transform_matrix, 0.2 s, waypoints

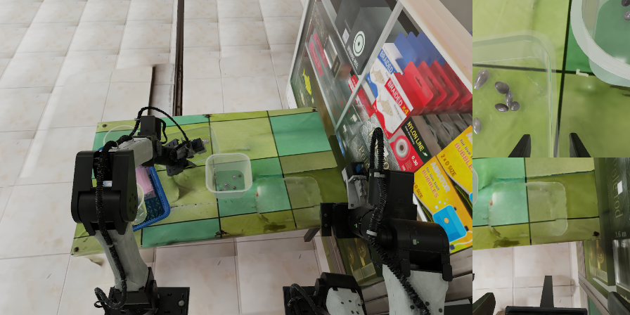R 156 -236 231, 51 0 -86, 3 -100 2, 93. L 417 146 37, 31 -58 -75, -95 -26 -20, 31. Camera -80 17 825, 54 -2 -84, -1 -100 2
right matrix: 0.861 0.032 0.507 0.156 0.036 -0.999 0.003 -0.236 0.507 0.015 -0.862 0.231; gripper: 0.093
left matrix: 0.081 -0.946 0.313 0.417 -0.772 -0.258 -0.580 0.146 0.630 -0.195 -0.752 0.037; gripper: 0.031

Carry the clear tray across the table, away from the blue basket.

right matrix: 0.862 0.030 0.506 0.156 0.035 -0.999 0.000 -0.236 0.506 0.017 -0.862 0.231
left matrix: 0.110 -0.941 0.321 0.418 -0.774 -0.284 -0.566 0.145 0.623 -0.186 -0.759 0.032; gripper: 0.025
